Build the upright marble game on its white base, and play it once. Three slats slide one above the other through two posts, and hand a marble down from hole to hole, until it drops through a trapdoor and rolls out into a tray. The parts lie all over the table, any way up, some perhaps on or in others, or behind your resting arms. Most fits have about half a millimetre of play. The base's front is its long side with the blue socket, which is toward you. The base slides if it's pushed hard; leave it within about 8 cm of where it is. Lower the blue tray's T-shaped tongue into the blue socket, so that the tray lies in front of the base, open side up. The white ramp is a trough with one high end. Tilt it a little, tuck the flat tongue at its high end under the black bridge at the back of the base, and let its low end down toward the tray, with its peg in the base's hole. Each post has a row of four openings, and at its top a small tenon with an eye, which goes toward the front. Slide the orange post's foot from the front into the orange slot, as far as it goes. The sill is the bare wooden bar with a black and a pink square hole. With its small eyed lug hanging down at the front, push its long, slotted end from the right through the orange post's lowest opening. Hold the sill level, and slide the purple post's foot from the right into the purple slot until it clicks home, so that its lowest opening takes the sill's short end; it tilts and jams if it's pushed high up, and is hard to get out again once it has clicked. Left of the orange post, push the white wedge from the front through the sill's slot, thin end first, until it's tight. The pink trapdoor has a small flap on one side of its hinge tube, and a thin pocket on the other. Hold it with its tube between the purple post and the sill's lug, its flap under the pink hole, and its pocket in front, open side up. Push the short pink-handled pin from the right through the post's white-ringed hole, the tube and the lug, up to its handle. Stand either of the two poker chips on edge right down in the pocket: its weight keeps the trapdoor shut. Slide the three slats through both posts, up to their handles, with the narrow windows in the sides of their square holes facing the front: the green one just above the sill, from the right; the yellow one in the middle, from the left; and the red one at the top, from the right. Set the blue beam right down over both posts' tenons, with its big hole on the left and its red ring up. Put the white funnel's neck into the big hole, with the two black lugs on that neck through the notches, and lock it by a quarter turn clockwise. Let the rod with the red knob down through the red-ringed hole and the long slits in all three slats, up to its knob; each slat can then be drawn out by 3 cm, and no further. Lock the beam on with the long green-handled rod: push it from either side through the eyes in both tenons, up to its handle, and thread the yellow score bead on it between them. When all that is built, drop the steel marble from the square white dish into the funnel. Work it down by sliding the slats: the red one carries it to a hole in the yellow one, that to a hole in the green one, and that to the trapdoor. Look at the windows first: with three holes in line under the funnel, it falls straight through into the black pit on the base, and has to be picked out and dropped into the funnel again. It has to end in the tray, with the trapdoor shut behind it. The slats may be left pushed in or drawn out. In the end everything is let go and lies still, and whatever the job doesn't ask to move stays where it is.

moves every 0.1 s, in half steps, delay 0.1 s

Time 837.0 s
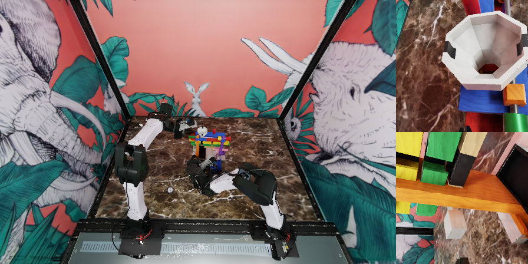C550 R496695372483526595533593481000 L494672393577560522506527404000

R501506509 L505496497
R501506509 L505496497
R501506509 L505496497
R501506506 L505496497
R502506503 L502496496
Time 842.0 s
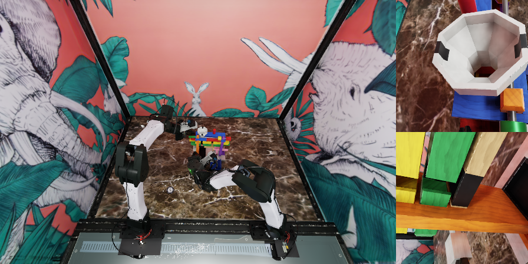C550 R497695377484525595533592481000 L495674393578559521507526404000

R502504511 L471620478464490530500
R502504515 L471620478463490528500
R503502517 L471620478463490528500
R504502519 L471620478463490528500
R506502518 L471620475463490528500
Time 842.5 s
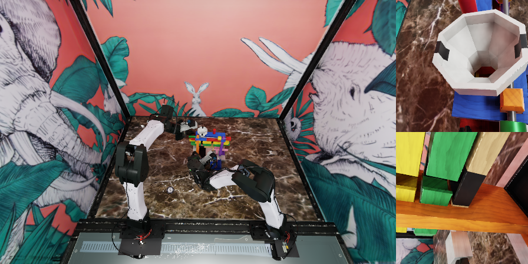C550 R496695378483526595533592481000 L495674393578559521507526404000

R506502518 L471620475462490529500
R506502515 L470620473462490529500
R506502515 L470620473462490529500
R506502515 L470620473462490529500
R506502515 L470620473462490529500
R506502515 L470620473462490529500
R506502515 L470620473462490529500
R508502518 L470620473462490529500
R512502521500506500500 L470620473462490529500
R515500521500506500500 L470620473462490529500
R519500524502508499500 L472620472462490529500
R521498525502510499500 L471620471462490529500
R525498527502510499500 L471620471462490529500
R528498528502512499500 L471620471462492529500
R530496531502514499500 L471620471461492528500
R529496529502514499500 L471620471461492528500
R529496529502512499500 L471620471461492528500
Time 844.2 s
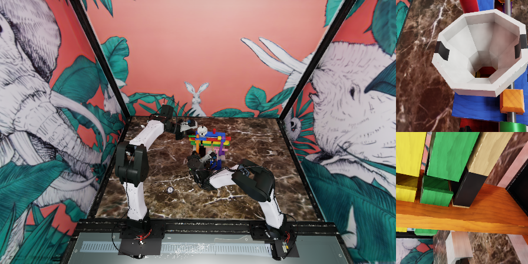C550 R496695378483526595534592481000 L495674394578559522507527404000

R531496528503512501500 L470620469461492528500
R530498527503512501500 L470620469459492529500
R530496527503512501500 L470620469459492529500
R530496527503512501500 L472620468459492529500
R530496527503512501500 L470620469459492529500
R530498527503512501500 L472620468459492529500
R521498513502510499500 L472620468459492529500
R515498498502506499500 L472620468459492529500
R507498484500504500500 L470620469459492529500
R500500472500500500500 L472620468459492529500
R512486458497488511500 L472620468461492528500
R529470446492478521500 L470620469462492529500
R550456450494470529500 L471620471462492529500
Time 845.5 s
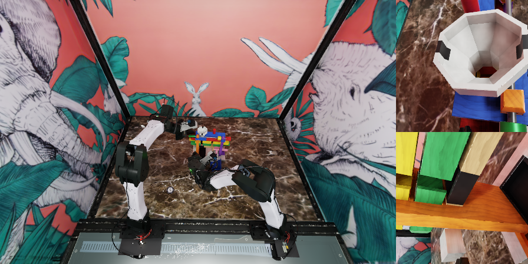C550 R498697376481528594535592480000 L495674394578559522507527404000

R557436467500468535500 L471620471462492529500
R561444481504468535500 L471620471462492529500
R566458487506468529500 L471620471462492529500
R564460486506464526500 L471620471462492529500
R563454484508462525500 L471620471462492529500
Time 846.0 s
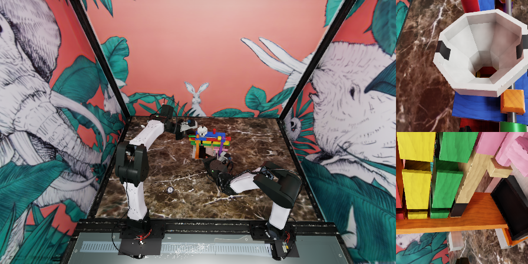C550 R513691371463526589524595482000 L495674394578559522507527404000

R538454485509468520500 L471620471462492529500
R537454483511468519500 L471620471462492529500
R544460484511466519500 L471620471462492529500
R562466482510464517500 L471620471462492529500
R549466485509470516500 L471620471462492529500
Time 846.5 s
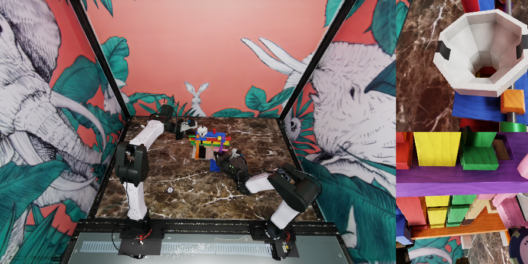C550 R527687372448520583515598486000 L495674394578559522507527404000

R539466487511468515500 L471620471462490529500
R540468488512464516500 L471620471462492529500
R557472494511464515500 L471620471462492529500
R543478491509472511500 L471620471462492529500
R524492497507472508500 L471620471462492529500
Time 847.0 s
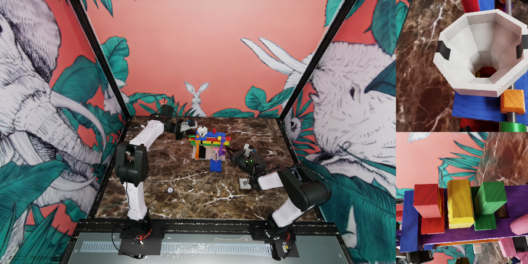C550 R543682377439511579507599492000 L495674394578559522507527404000

R513504506506472506500 L471620471462492529500
R520508518505478504500 L471620471462492529500
R524494525508484505500 L471620471462492529500
R514484515511484503500 L471620471462492529500
R500484504508486502500 L471620471462492529500
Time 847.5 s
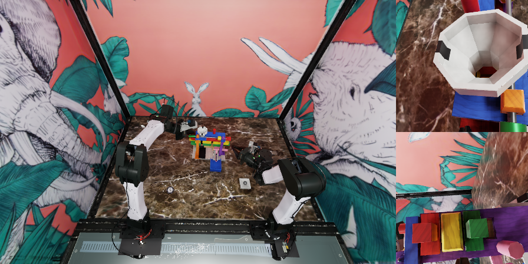C550 R550684381432509573504600492000 L495674394578559522507527404000

R498492504505490501500 L471620471462492529500
R495494508505492501500 L471620471462492529500
R498498513504494500500 L471620471462492529500
R502496515504496500500 L471620471462492529500
R503494512 L471620471462492529500
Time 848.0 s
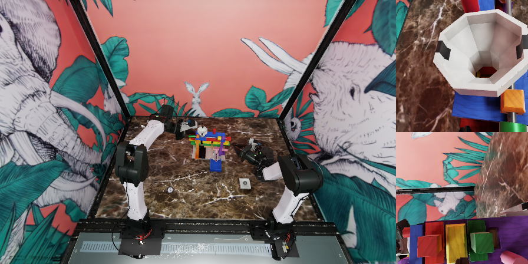C550 R551684384429507570504600494000 L495674394578559522507527404000

R503496512 L471620471462492529500
R502500511 L471620471462492529500
R500502507 L471620471462492529500
R498504501 L471620471462492529500
R498504497 L471620471462492529500
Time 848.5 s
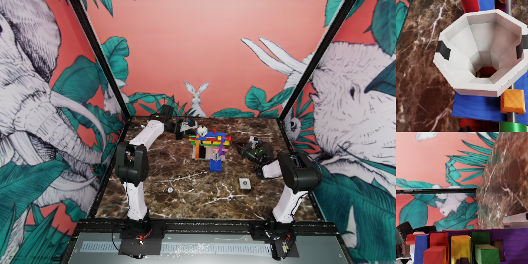C550 R552683387429505570504600496000 L495674394578559522507527404000

R498504497 L471620471462492529500
R498502497 L471620471462492529500
R498502497 L471620471462492529500
R498502497 L471620471462492529500
R498502497 L471620471462492529500
R498502497 L471620471462492529500
R499502498 L471620471462492529500
L471620471462492529500
R494502501 L471620471462492529500
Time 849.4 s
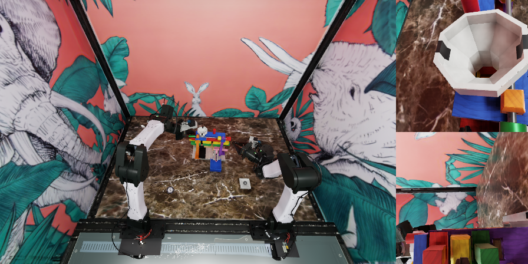C550 R552683387428505570504600496000 L495674394578559522507527404000

R488504503 L471620471462492529500
R484504505 L471620471462492529500
R485504506 L471620471462490529500
R477502504498498501500 L471620471462492529500
R477502504 L471620471462492529500
R477502504 L471620471462492529500
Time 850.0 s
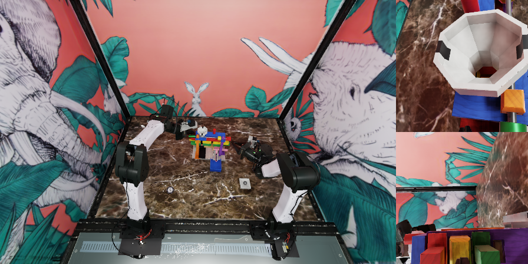C550 R550683387428505569504600497000 L495674394578559522507527404000

R479504503 L471620471462492529500
R479504503 L471620471462492529500
R479504503 L471620471462492529500
R477504504 L471620471462492529500
R479504503 L471620471462492529500
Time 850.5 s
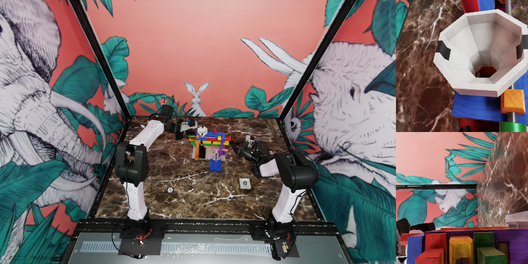C550 R547683388427505568504600497000 L495674394578559522507526404000

R476504503 L471620471462492529500
R476504503 L471620471462492529500
R478504502 L471620471462492529500
R476504503 L471620471462492529500
R476506503 L471620471462492529500
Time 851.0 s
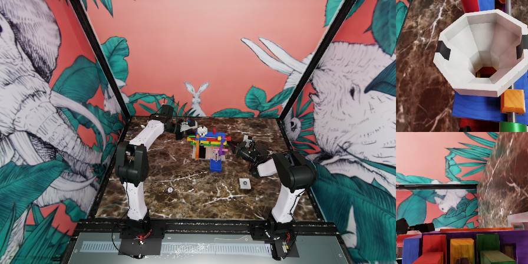C550 R544683388427505569504600497000 L495674394578559522507526404000

R476506503 L471620471462492529500
R482506501 L471620471462492529500
R489504502 L471620471462492529500
R492504502 L471620471462492529500
R491504501 L471620471462492529500
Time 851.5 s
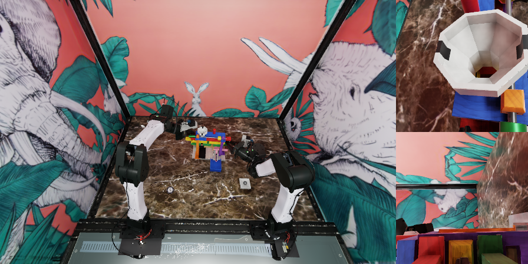C550 R541683388428505569504600497000 L495674394578559522507526404000

R491504501 L471620471462492529500
R493504500 L471620471462492529500
R493504500 L471620471462492529500
R493504500 L471620471462492529500
R493504500 L471620471462492529500
R493504500 L471620471462492529500
R493504500 L471620471462492529500
R493504500 L471620471462492529500
R496502500 L471620471462492529500
L471620471462492529500
L471620471462492529500
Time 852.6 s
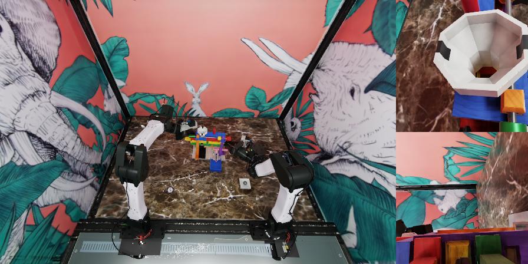C550 R540684388428506569504600496000 L495674394578559522507526404000

L471620471462492529500
R506498494 L473610474465492527500
R511498491 L477600476469492525500
R517498485 L478590478471494522500
R522498482 L482580481474494520500
R525498476 L484570484478496518500
R528490477 L486560485481496516500
R529482474508500502500 L488550488484496512500
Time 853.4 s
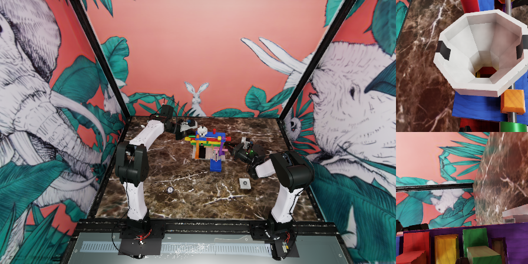C550 R542686387428508569504600493000 L495674394578559522507526404000

R526480473508500502500 L490540492488496512500
R524478470508500502500 L491532493491498508500
R524476470508500502500 L495522496492498507500
R526476469508498502500 L498512497496498505500
R527476470510498501500 L499502498498500501500
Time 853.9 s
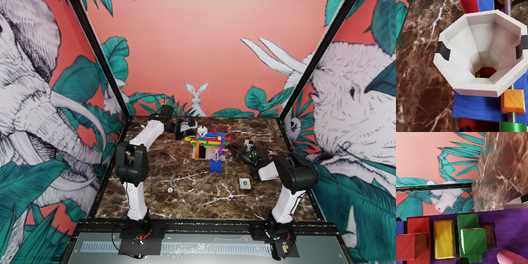C550 R545686383428508569504600492000 L495674394578559522507526404000

R525484460508496486500 L499498498
R525492448505494469500 L499492498
R525500439504492456500 L481490499
R525518436499492447500 L463488501
R526546434490492443532 L454490501492502498500
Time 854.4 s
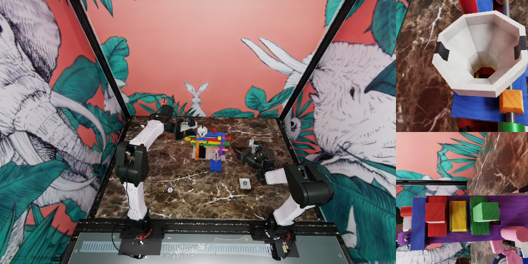C550 R549681376429513569515599497000 L495674393578559521507525403000

R526564429483492440532 L448494503484504493500
R530570429482494438520 L458504499475506489500
R532570428482494438500 L470524492466510485500
R534566427482494438500 L479536484459510485500
R535558429484494437500 L484534481459510482500
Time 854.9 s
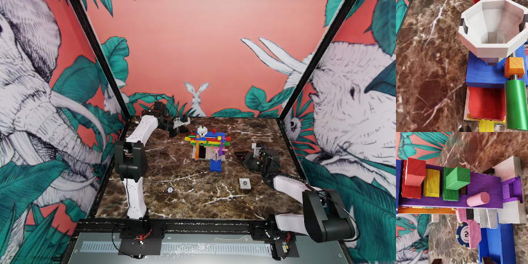C550 R553686366435539565547588494031 L487672395581556515507516402000

R532550432487492438500 L493530481469508486500
R530542433490490439500 L503530482478506490500
R532538437490492439500 L505522485487506494500
R534536436490492439500 L502516492491504496500
R535534438490494439500 L499518494491502496500
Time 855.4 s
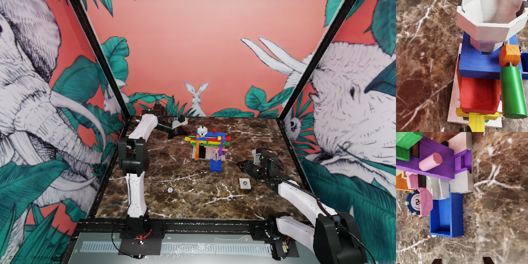C550 R558693354450564559575566492031 L486675394585552506505503400000

R540532437492494440500 L500518496492502498500
R541530439492496440500 L498518497492502498500
R544528441492496440500 L498520497493502500500
R539520461494500455500 L498520497493502500500
R540516465496500458500 L498518497493502500500
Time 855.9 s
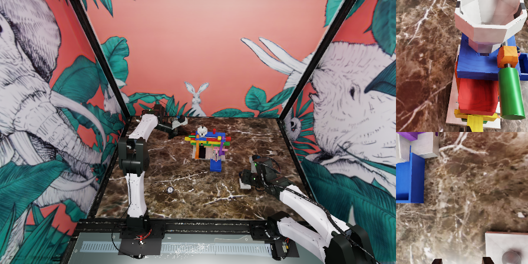C550 R561699342470580552593537495031 L486675393585552505505503400000

R536512467498500462500 L498518497493502500500
R531508466499498463500 L498518497493502500500
R527502479500502472500 L498518497493502500500
R528502484500504477500 L498518497493502500500
R524500486501504478500 L497516499495502499500
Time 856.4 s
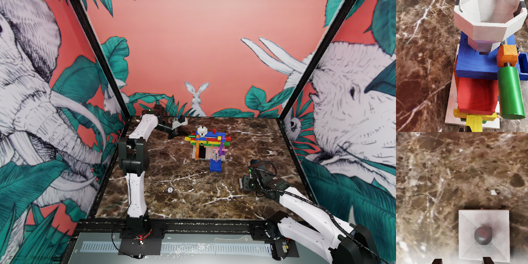C550 R564702336486586550598517498031 L486676393585552504504501400000

R522500482500502479500 L497506499
R522500482500504479500
R523500484501504481500 L500492500
R520500483501504481500 L501492502
R521500488501506486500 L501492502
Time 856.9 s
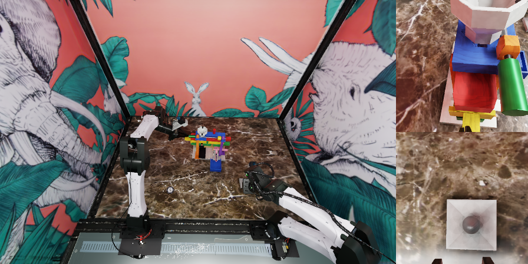C550 R566702333495587549600506500031 L486679393586552502503499400000

R517498493501506490500 L499492503
R515496498501506495500 L499492503
R513496499500506496500 L499492503
R512496500 L498494501
R510496501 L498494501
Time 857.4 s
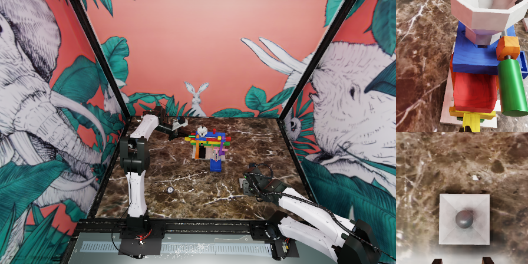C550 R567703331499587549600501499031 L486678393586551502503499400000

R510496501 L500494500
R510494501 L500494500
R510494501 L500494500
R510494501 L498494501
R512496500 L498494501
R511496498 L498494501
R511496498 L500494500
R512496500 L501494502
R510496501 L501494502
R509496499 L501494502
R509494499 L498494501
R510494501 L498494501
R509496499 L498496501
R509494499 L501496502
R509494499 L501496502
R509496499 L501496502
R509496499 L498496501
R510494501 L498496501
R510494501 L498496501
R509494499 L501496502
R510516513 L501496502
R510532522503504498500 L500496500
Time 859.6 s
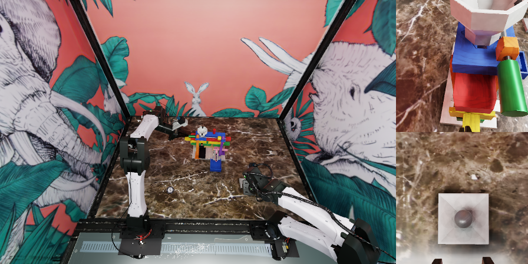C550 R567703332500588548600501499031 L486678393586551502503499400000

R509542527 L500496500
R509540520 L500496500
R507530519 L500496500
R502522520506498503500
R503526517
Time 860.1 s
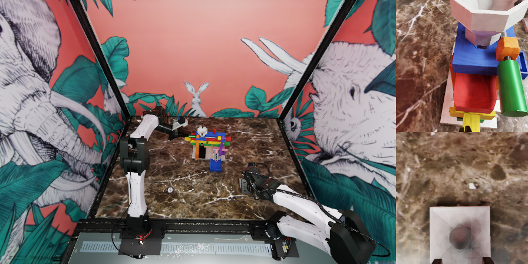C550 R568709336502587549600500497031 L486678393586551502503499400000

R504522507
R504518507
R504518507
R506522506
R508524505
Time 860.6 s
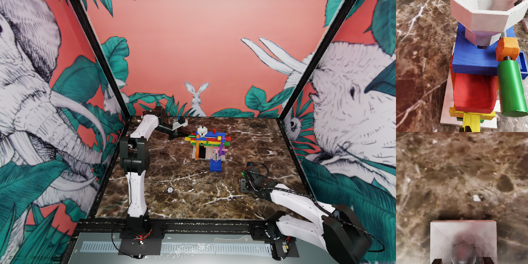C550 R568712338501587550600500498031 L486678393586551502503499400000

R508522505
R508516502
R508512498
R507510496
R509510492
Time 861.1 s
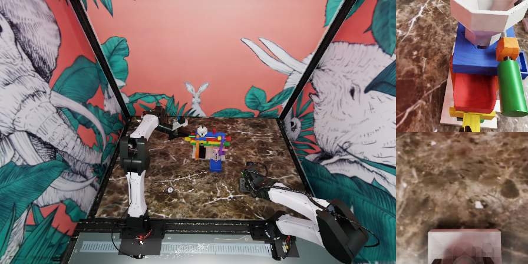C550 R567714340500587550600501498031 L486678393586551502503499400000

R509510492
R511510491
R511510491
R509510492
R511510491
R511510491
R511510491
R511510491
R511510491
R508508493
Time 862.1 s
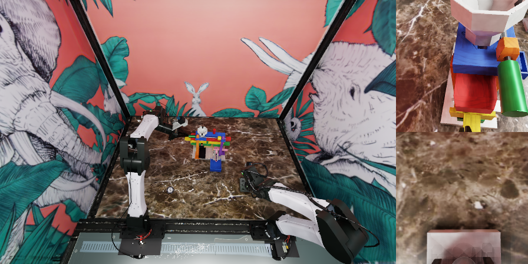C550 R568715339501587550600501498031 L486678393586551502503499400000

R504504495
R502504496
R502504496
R502504496
R502504496
R502504496
R501504495
R501504495
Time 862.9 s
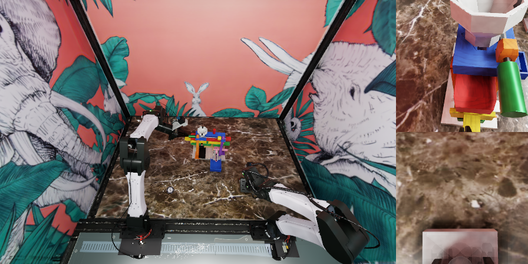C550 R568715339500586550600501498031 L486678393586551503503500400000

R501504495
R501502495
R501502495
R501504495
R500506493
R500506493
R502506492
R503506494
R503506494
R502506492
R500506493
R500506493
R503506494
R503506494
R503506494
R502506492
R502506492
R502506492
R503506494
R503506494
R503506494
R502506492
R502506492
R502506492
R503506494
R503506494
R503506494
R502506492
R503506494
R503506494
R503506494496500498477
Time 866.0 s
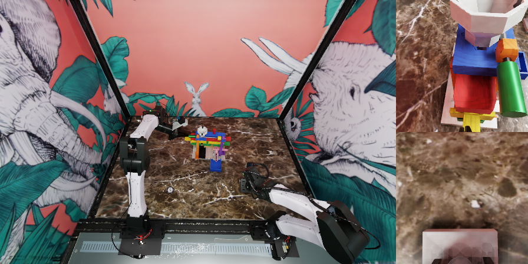C550 R568715339500586551600501498031 L486678393586551503503500400000

R502506492496500498477
R501504495496500498488
R501504495496502498490
R502504496496502498490
R502504496496502498490
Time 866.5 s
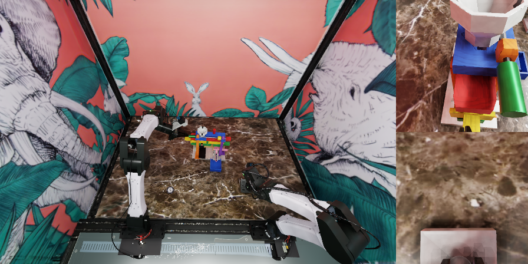C550 R568715339500586551600501498019 L486678393586551503503500400000

R502504496
R502504496
R502504496
R502504496
R504504495
R504504495
R504504495
R504504495
R504504495
R502454496
R502406496
R480368517505494501490
R456352540516486507490
R442368548516480504490
R434380550515474503490
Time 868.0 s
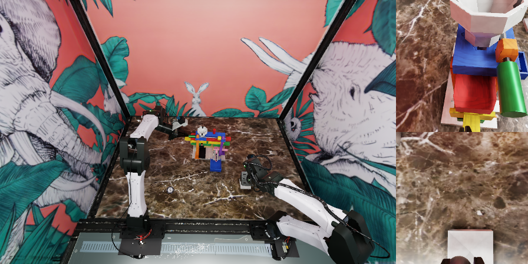C550 R565697343498585553600503500019 L486678393586551503503500400000

R422386560519470505490
R413384570525466506490
R406386576528464509490
R400386582530462512490
R393384586534460515490
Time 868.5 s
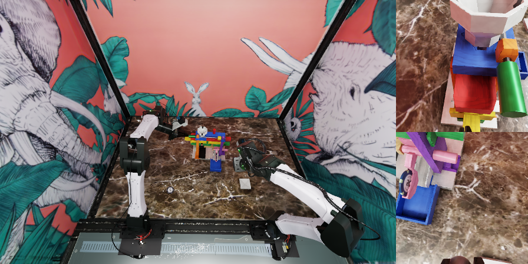C550 R551679354487580558598503517019 L486678393586551503503500400000

R386380590537460515490
R412402568531468514490
R411400569534468515490
R405396572535466516490
R399392580536464518490
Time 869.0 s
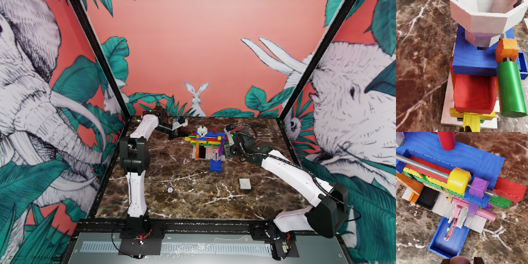C550 R536667367473573562593504536019 L486678393586551503503500400000

R399394578537466520490
R409402567536468518490
R430414550532474516490
R440428544530478515490
R446438539527480514490
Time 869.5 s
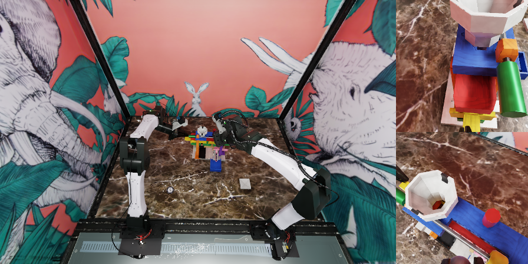C550 R522658379459565564586504551019 L486678393586551503503500400000

R444442542527482514490
R443442545528482516490
R444440547529482518490
R444436547531482517490
R452444540528484516490
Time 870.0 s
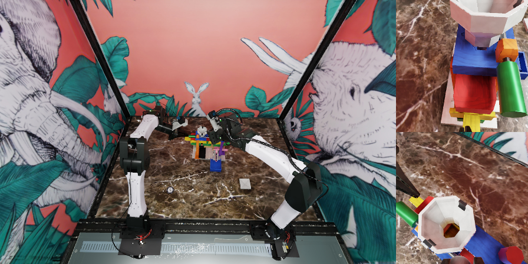C550 R515659384453561563581503558019 L486678393586551503503500400000

R461452532525488515490
R470460524523490515490
R475464521523492515490
R478474518520492511490
R480482517518492510490
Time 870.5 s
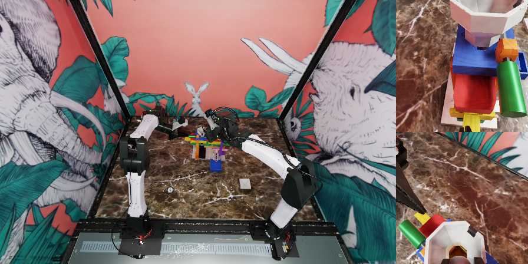C550 R511659388448556564578502562019 L486678393586551503503500400000

R480482517517494509490
R480482517515494510490
R480480514515494510490
R485480514514494508490
R485480511512496509490
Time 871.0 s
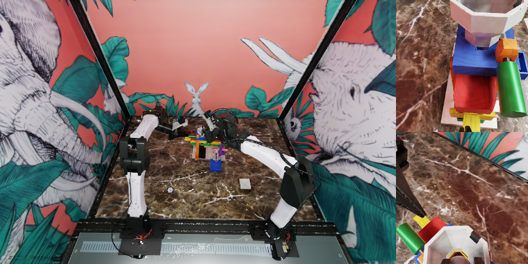C550 R510661389446554564577502563019 L486678393586551503503500400000

R487480510511496507490
R487480510511496507490
R489480509510496506490
R489480509510496506490
R489480509510496506490
R489480509510496506490
R489480509510496506490
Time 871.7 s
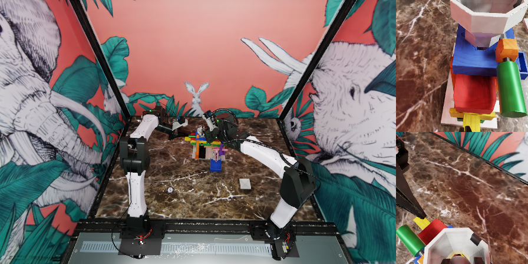C550 R509661389445553565577501564019 L486678393586551503503500400000

R491480508509496507490
R492480507508498505490
R495484503505498504490
R497488502
R497488502
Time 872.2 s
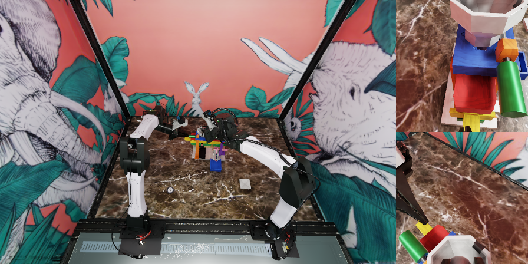C550 R508660389444551565576501565019 L486678393586551503503500400000

R497488502
R498490504
R498488504
R498488504
R498488504
R498488504
R498488504
R499488503
R499488503
R498490501
R498492501
R501492502
R500492500503500501514
